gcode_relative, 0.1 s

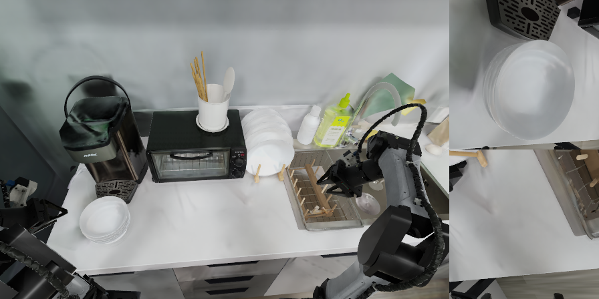R 309 -339 210, 21 46 -86, -37 -78 -51, 42. L 180 431 193, 52 -33 -79, 31 -78 54, 41. Camera -113 -20 813, 68 0 -73, 3 -100 3

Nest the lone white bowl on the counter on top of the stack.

T1 G91 G1 X0.0 Y0.0 Z0.0 A0.0 B0.0 C0.0 S42.8
T2 G91 G1 X0.1 Y0.4 Z-0.3 A0.0 B0.0 C0.0 S42.4
